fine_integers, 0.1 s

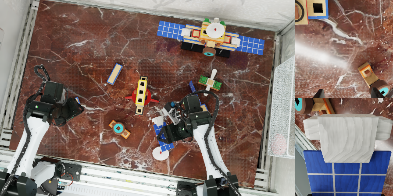R 204 -121 123, -27 57 -77, 37 -68 -64, 66. L 243 239 131, 14 -31 -94, 56 -76 34, 47. Camera 126 -62 1361, 17 3 -98, 15 -99 0
20414,-12112,12343,-23887,-5919,1768,6605,24293,23878,13100,26550,8601,535,4671

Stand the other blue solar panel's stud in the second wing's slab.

17503,-6950,14510,-20301,-7118,1643,2521,23664,21924,14434,28437,2621,2150,4744
